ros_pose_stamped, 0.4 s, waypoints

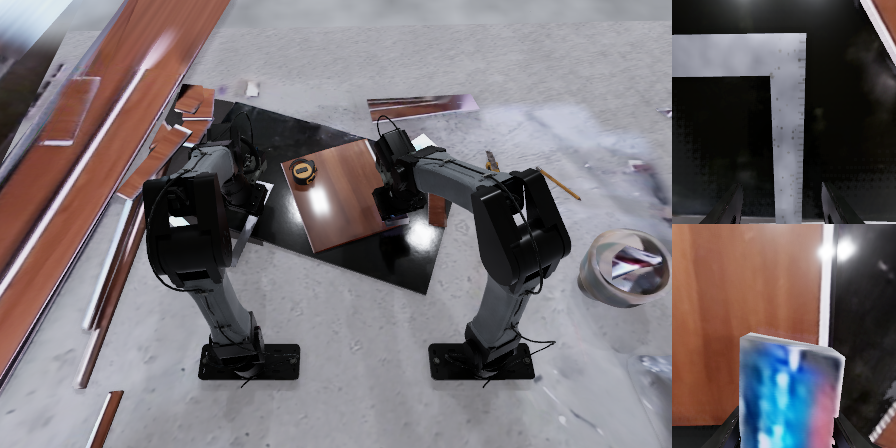R 337 -74 52, 24 8 -97, 33 -95 0, 51. L 345 260 47, 17 -5 -98, -30 -95 0, 53. Camera -165 38 874, 49 2 -87, 0 -100 -2
right_pose: {position: {x: 0.3369, y: -0.0744, z: 0.0516}, orientation: {x: -0.978, y: -0.165, z: -0.126, w: 0.019}}
right_gripper: {position: 0.0512}
left_pose: {position: {x: 0.3455, y: 0.2601, z: 0.0466}, orientation: {x: 0.985, y: -0.152, z: 0.086, w: 0.014}}
left_gripper: {position: 0.0526}

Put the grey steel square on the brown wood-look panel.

right_pose: {position: {x: 0.3490, y: -0.0660, z: 0.0458}, orientation: {x: -0.976, y: -0.168, z: -0.139, w: 0.022}}
right_gripper: {position: 0.0457}
left_pose: {position: {x: 0.3450, y: 0.2592, z: 0.0296}, orientation: {x: 0.986, y: -0.147, z: 0.079, w: 0.019}}
left_gripper: {position: 0.0525}
